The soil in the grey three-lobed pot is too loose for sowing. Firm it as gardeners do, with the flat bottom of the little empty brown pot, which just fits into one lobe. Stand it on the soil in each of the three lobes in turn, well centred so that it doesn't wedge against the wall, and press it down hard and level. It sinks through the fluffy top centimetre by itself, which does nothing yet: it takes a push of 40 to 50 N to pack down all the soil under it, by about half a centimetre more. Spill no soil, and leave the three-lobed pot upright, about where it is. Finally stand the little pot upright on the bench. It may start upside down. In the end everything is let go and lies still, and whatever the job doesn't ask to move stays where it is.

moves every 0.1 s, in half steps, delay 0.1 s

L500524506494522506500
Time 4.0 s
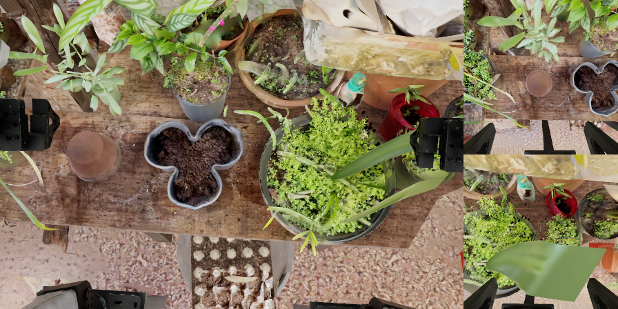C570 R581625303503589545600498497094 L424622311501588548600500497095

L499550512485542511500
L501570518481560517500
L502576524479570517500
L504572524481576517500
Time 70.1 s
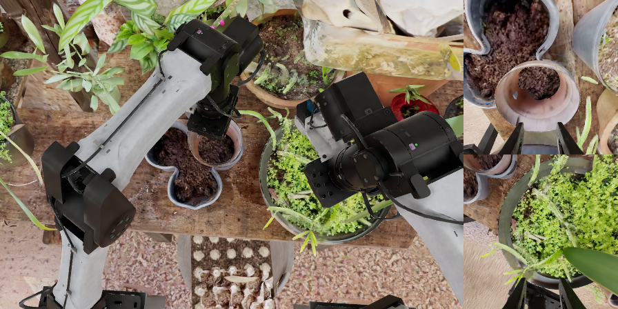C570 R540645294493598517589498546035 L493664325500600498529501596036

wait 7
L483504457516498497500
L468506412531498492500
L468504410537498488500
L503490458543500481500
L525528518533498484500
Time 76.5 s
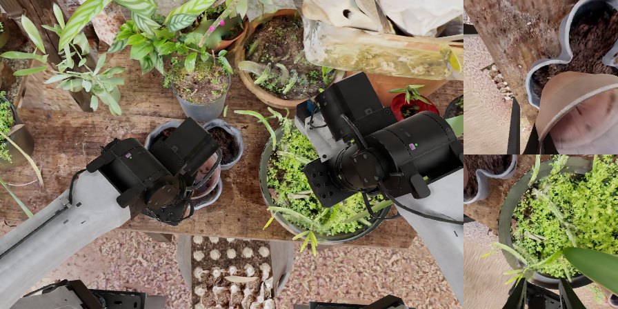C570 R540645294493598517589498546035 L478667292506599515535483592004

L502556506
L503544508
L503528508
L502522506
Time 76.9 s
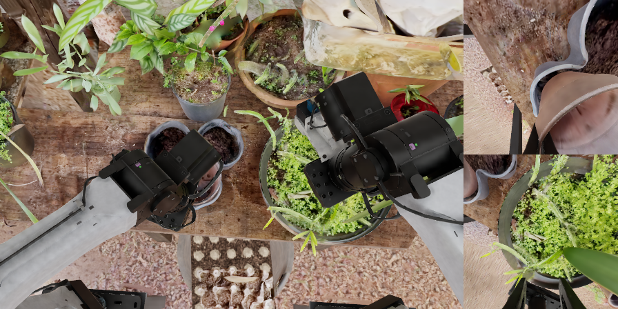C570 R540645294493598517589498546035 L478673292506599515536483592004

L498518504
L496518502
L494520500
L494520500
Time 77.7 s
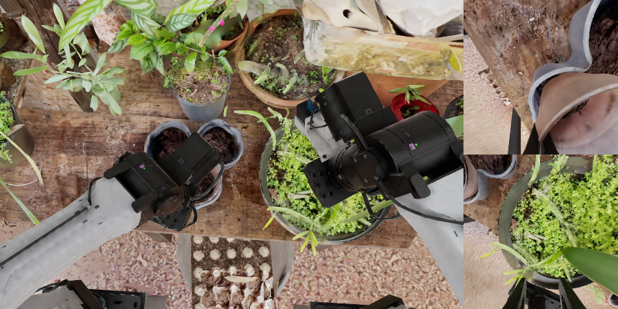C570 R540645294493598517589498546035 L478676292506599516535483592004

hold
hold
hold
hold
L500502498498500500533
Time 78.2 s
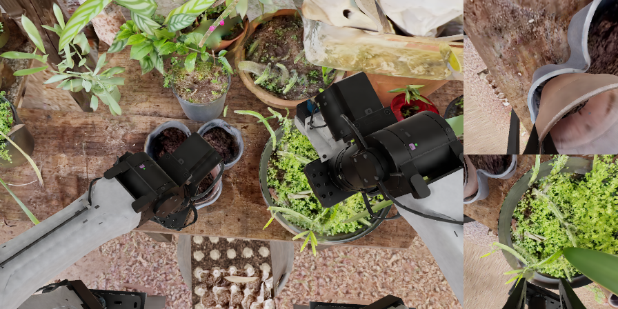C570 R540645294493598517589498546035 L478676293505598517535482592004

L500504498498500500533
L500500498498500500523
L500498498
L496462496
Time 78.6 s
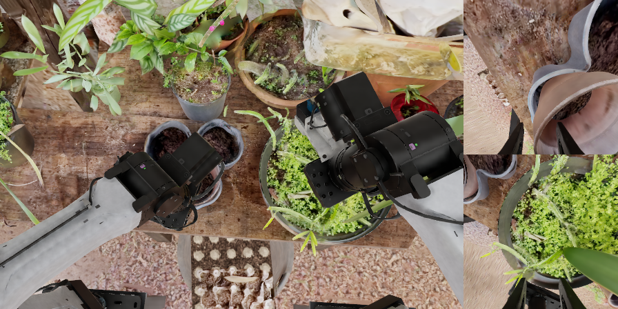C570 R540645294493598517589498546035 L478676293505598517535483592036

L493430491498500498500
L494410494
L495404492
L494432498492500499500
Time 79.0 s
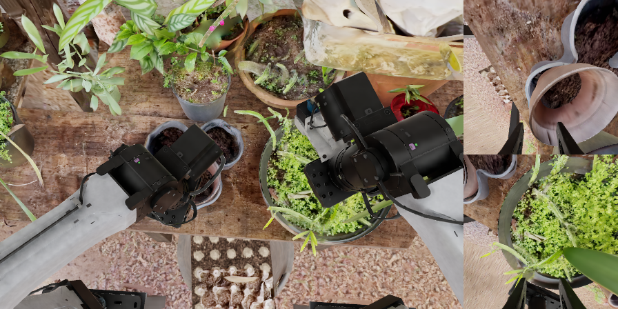C570 R540645294493598517589498546035 L478668293506598517534482592036

L496458504484500505500
L510486531473502508494
L522506554467502512494
L522526554469504508480
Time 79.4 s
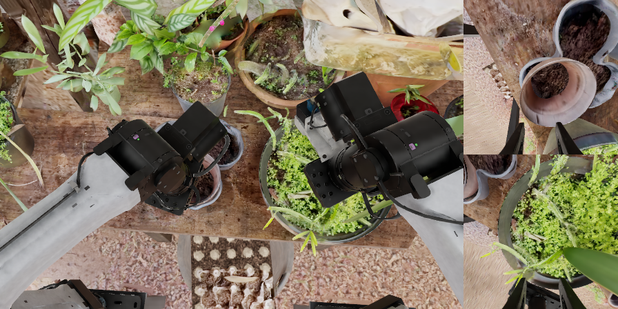C570 R540645294493598517589498546035 L480662297503599512533488594033

L517538539476504504484
L505562512484506501477
L504580504490504497485
L504590500494504494500
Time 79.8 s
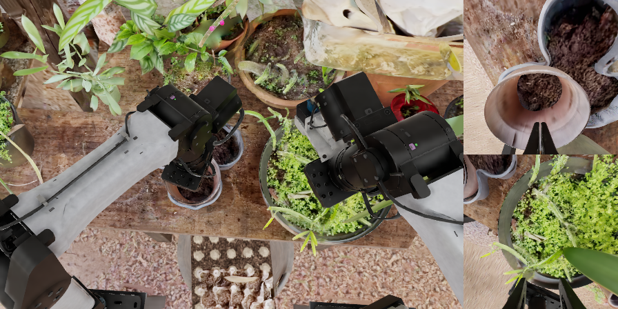C570 R540645294493598517589498546035 L482671304497600501534500594002

L506592504496502494500
L511576513501502490500
L513566515503502490500
L513554515503502490500
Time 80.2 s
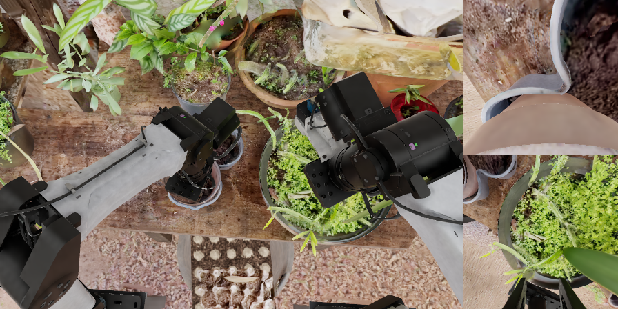C570 R540645294493598517589498546035 L481685302496600498535503594000

L511552513501502492500
L507572509500502494500
L507604509498500494500
L507634509498500494500
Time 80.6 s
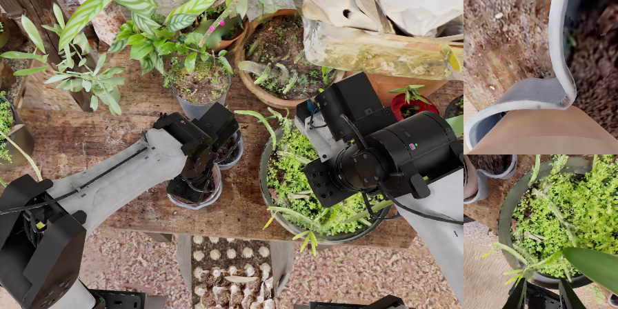C570 R540645294493598517589498546035 L482688303498600500535501594000

L511656515498500494500
L511656513
L511654513
L511652513
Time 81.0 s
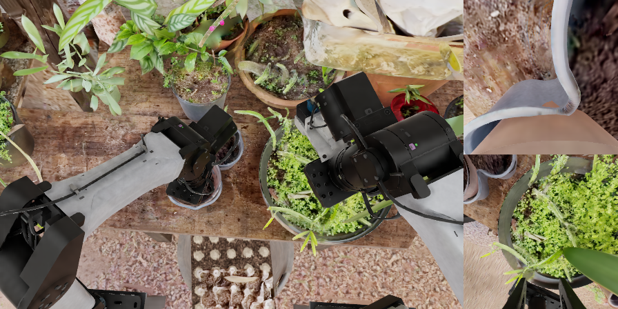C570 R540645294493598517589498546035 L482689303499600501535499594000

L511652513
L511652513
L511652513
L511652513
L511652513
L511652513
L511652513
L511652513
L511650513
L511650513
L511650513
L511650513
L511650513
L511606513
L511562513
L511516513
L511474513
L507436509494500498514
L505398508496500496510
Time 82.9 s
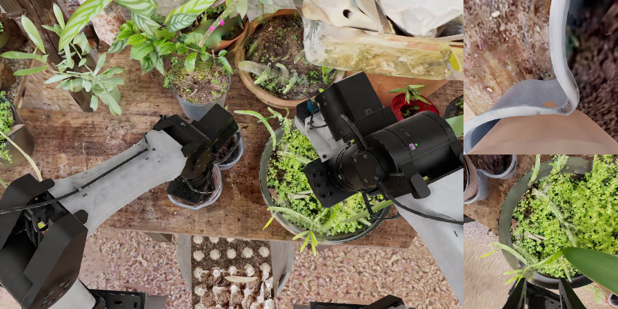C570 R540645294493598517589498546035 L482688303498600500535501594002

L500378502496500496533
L489380489494500498524
L481402481492502499514
L481422479490502501500
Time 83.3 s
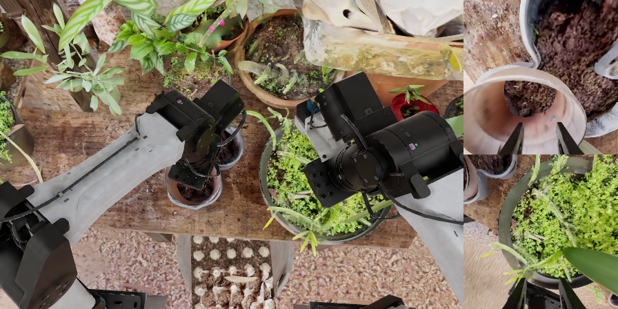C570 R540645294493598517589498546035 L485673307500600503535497594036

L481450481490502501500
L485466483492502499500
L489478487494500498500
L493480491
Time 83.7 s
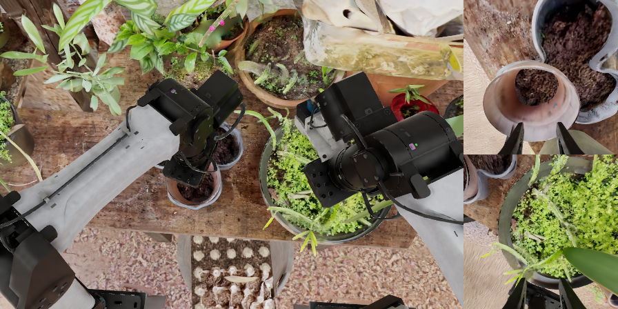C570 R540645294493598517589498546035 L483668305498600500535500594036

L494480494
L496480494
L496480496
L500482498
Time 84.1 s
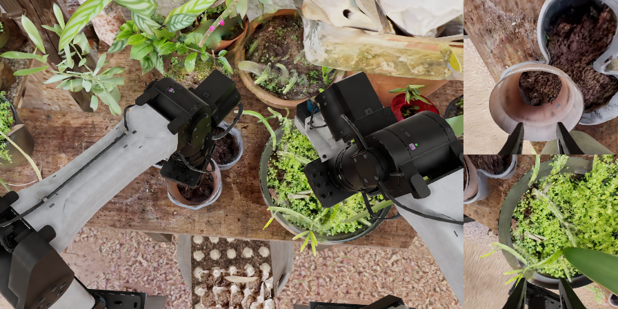C570 R540645294493598517589498546035 L482667304498600499534502594036

L500490500
hold
hold
hold
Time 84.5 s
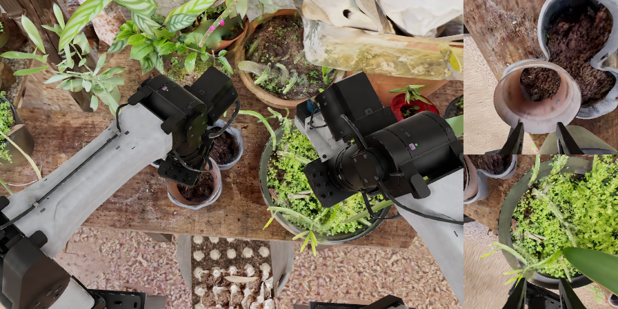C570 R540645294493598517589498546035 L482665304500600499535501594036

hold
L502542500500500502464
L502582500500500502464
L500614500500500502486
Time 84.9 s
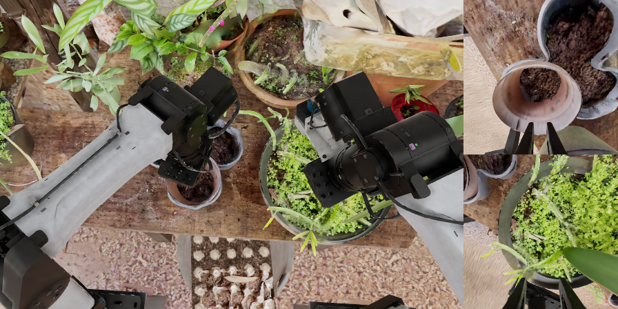C570 R540645294493598517589498546035 L482667304500600498535502594008

L506620506
L513602515506500496500
L517592519506500496500
L515580517506500496500
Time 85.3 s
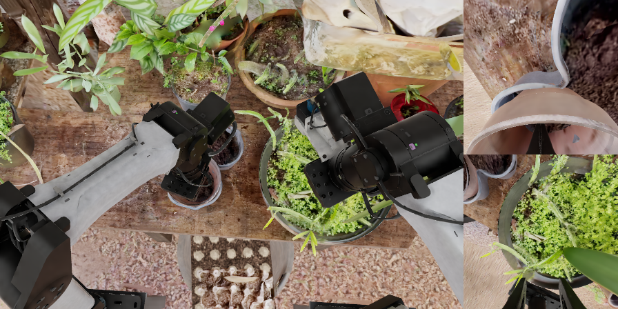C570 R540645294493598517589498546035 L481682302499600497535504594000

L511574513
L507578509
L506586506
L504604502
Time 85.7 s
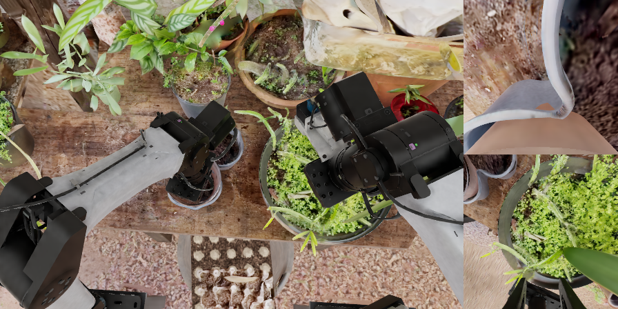C570 R540645294493598517589498546035 L482689303500600499535501594000

L502626502
L504648504
L505664508
L506666506
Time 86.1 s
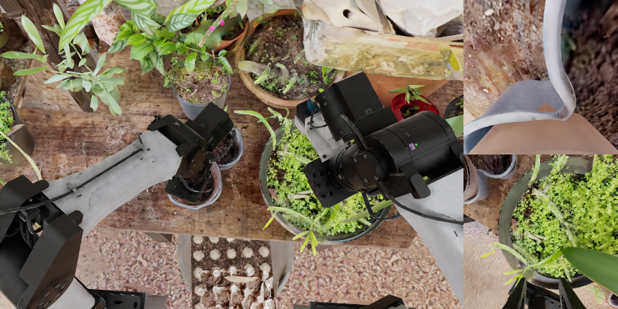C570 R540645294493598517589498546035 L482689303502600500535499594000

L506668506
L506668506
L506668506
L506668506
L506668506
L506668506
L506668506
L506668506
L505668508
L506668506
L506668506
L506668506
L506668506
L506668506
L506668506
L506630506
L506592506
L506554506
L506518506
L504486502
L502456502496500506500
L504420502498500504514
L498400496496500504514
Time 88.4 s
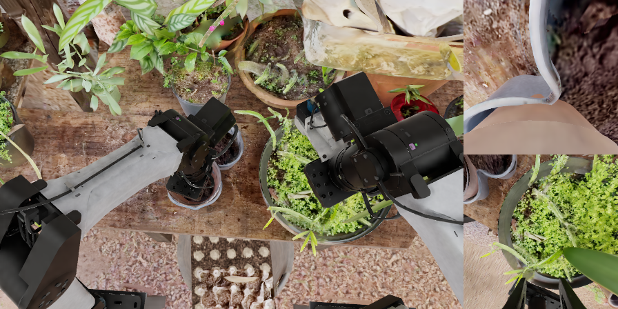C570 R540645294493598517589498546035 L483685305502600501535498594002

L489404485494500506533
L485410481493500508523
L483436479491500507512
L485454481491500507500
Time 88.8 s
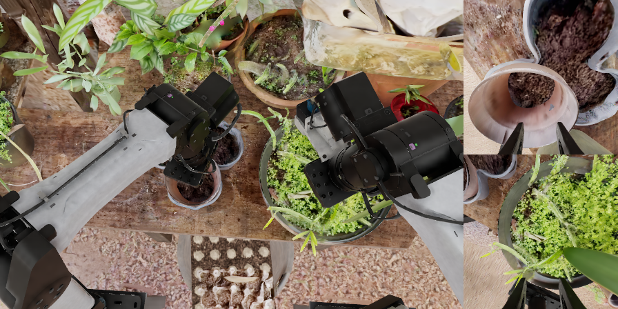C570 R540645294493598517589498546035 L484669306503600502535497594036

L487478481493500508500
L489490487496500506500
L493500491
L496500494
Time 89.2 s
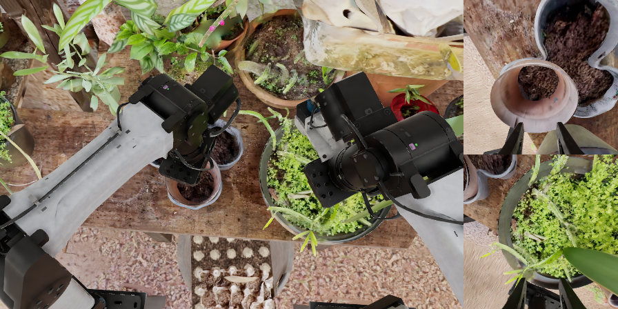C570 R540645294493598517589498546035 L483665305501600499535501594036

hold
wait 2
L479500456514500495500
L458500417531500490500
L456504413533500488500
